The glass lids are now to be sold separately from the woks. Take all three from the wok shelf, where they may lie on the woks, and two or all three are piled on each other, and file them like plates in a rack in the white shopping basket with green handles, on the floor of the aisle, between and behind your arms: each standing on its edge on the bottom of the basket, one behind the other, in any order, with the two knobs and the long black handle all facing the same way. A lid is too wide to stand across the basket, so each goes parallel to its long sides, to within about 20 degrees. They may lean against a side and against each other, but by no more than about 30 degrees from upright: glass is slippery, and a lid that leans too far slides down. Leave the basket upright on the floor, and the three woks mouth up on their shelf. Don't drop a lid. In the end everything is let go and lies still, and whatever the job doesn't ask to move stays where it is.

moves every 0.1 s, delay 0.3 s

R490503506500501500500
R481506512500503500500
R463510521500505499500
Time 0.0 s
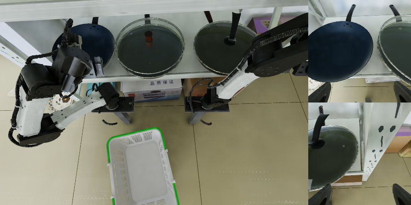C569 R625625340502555584600502497094 L428624344498558581600501501094

R452508530499507496500
R448508533500508495500
R452510532501509495500
R459511528502510496500
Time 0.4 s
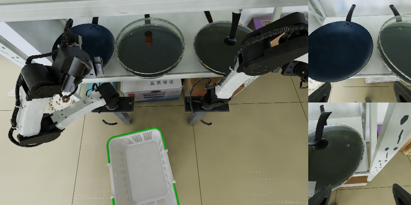C569 R617630343502555583600505495094 L428624344498558581600501501094

R462512527502511498500
R466506523503512498491
R469500521504513498491
R479495518504515498476
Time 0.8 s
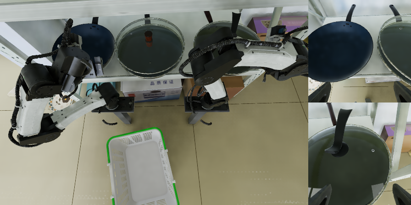C569 R593636355506556583600502492094 L428624344498558581600501501094

R487492518504515499480
R500490515504516500490
R508491512504516500500
R514489507505515498500
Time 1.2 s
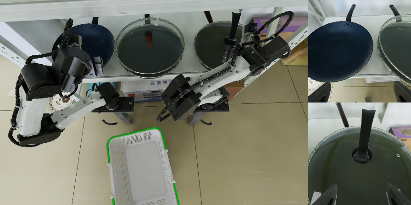C569 R578637361509555583600498490072 L428624344498558581600501501094

R516488504505512496500
R515488504506509495500
R512488504506506494500
R510487505506504494500
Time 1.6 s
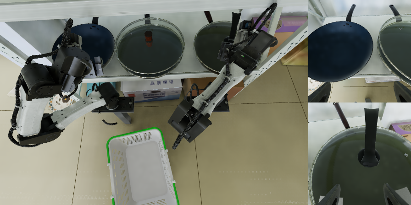C569 R576638363514557581598502481067 L428624344498558581600501501094

R509486505506503494500
R507487505505502494500
R505490504504501496500
R503494502503500497500
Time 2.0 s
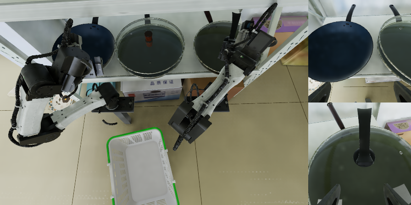C569 R577638363518556581597502477067 L428624344498558581600501501094

R502497501
hold
hold
hold
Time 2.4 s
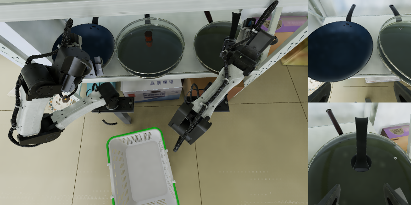C569 R579635365521551583597499476067 L428624344498558581600501501094

R499502500
hold
hold
hold
hold
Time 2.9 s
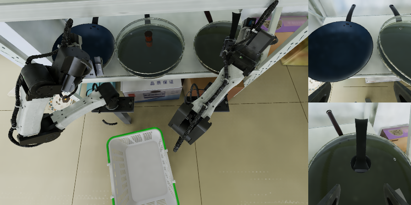C569 R579635365521551583597499476067 L428624344498558581600501501094

R502506511
R505512522500500502500
R510519532
R515520538500504502500
R519514537502506500500
R519507535504507499500
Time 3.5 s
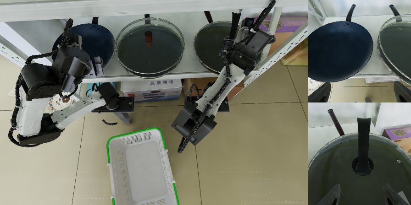C569 R578639369517553583598501480067 L428624344498558581600501501094

R518499528506507497486
R514499521505506498486
R509500512503505499493
R505501507501503500500
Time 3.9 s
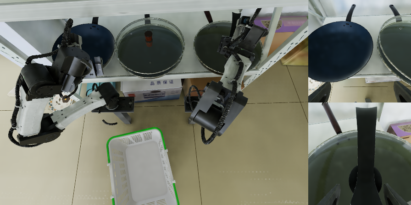C569 R581645378517555582598503478063 L428624344498558581600501501094

R504500504501503500500
R503502502
R503502502
R503503501
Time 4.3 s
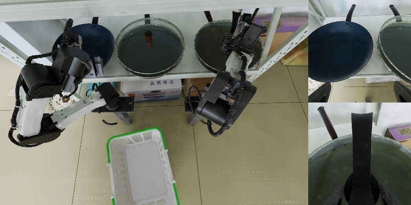C569 R584645382519553583597502476055 L428624344498558581600501501094

R502502501
hold
R501502500
R501502499
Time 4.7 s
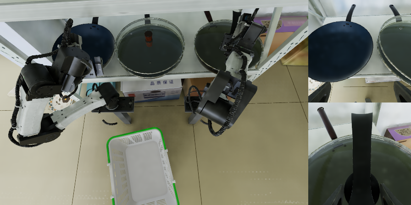C569 R584645383520552583597502476055 L428624344498558581600501501094

R500502499
R500502499
R500502499
R500502499
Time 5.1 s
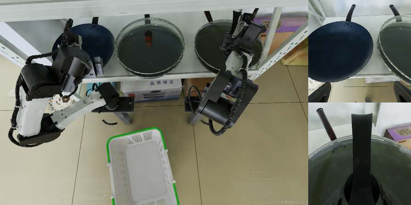C569 R584645383520552583597502475055 L428624344498558581600501501094

R500502499
R500502499
R500502499
R500502499
R500502499
R500502499
R500501499
R500501499
R500502499
R500502499
hold
R500499499499500500509
R500496499499500500509
R502496504499500500506
R503497510
R503495511499500499484
R502493511500499499484
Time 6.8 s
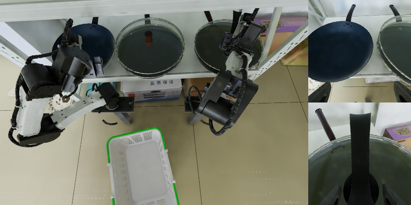C569 R584645383521552583596503474063 L428624344498558581600501501094

R501493507501499498490
R501493505501499499492
R501493504501498499492
R501493504501498499492
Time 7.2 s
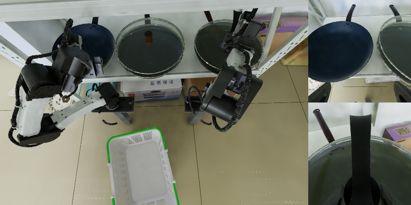C569 R585645385522553582596503472055 L428624344498558581600501501094

R500493504
R500493504
R500493504
R500494503
R499495502
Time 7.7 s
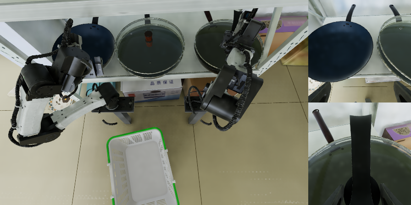C569 R585645385522553582596503472055 L428624344498558581600501501094

R499497501
R498497501
R498497501
R498497501500498499514
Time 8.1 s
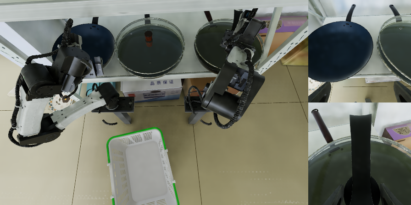C569 R586645386522554582596503472055 L428624344498558581600501501094

R499497501500499499509
R499497501501499499505
R500497501
R500497501
R499497501
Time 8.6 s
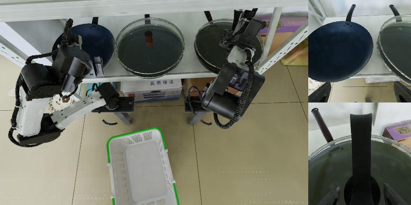C569 R585645386522554581596503472065 L428624344498558581600501501094

R499497501
R503494504
R506491507
R505491507
R503493506
R502496503501501499479
R502498503500501500479
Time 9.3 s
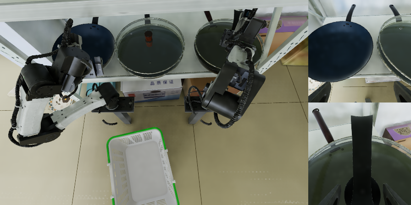C569 R586644387521554582596503473064 L428624344498558581600501501094

R502498502500501500489
R504498502
R503498501
R502499501
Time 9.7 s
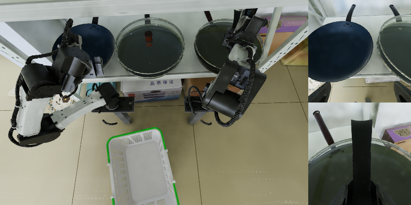C569 R586644387521554582596503473044 L428624344498558581600501501094

R501504501
R501509500
R502509500
R502507499
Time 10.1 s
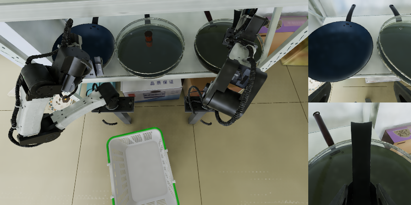C569 R586643388521553582596503473044 L428624344498558581600501501094

R501506498
R501507498
R501508497
R501507497
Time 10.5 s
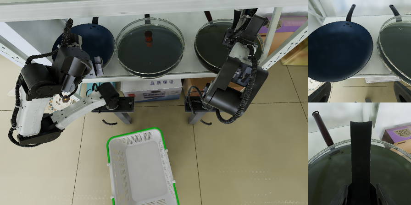C569 R586644388521554582596503473044 L428624344498558581600501501094

R500508497
R499506498
R500503499
R500503498
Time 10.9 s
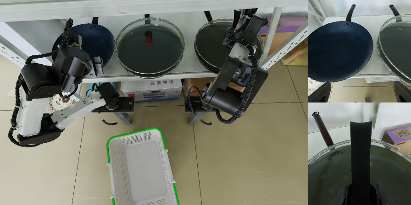C569 R586644388521553582596503473044 L428624344498558581600501501094

R500503498
R499503498
R499505498499500500494
R500506498499500500494
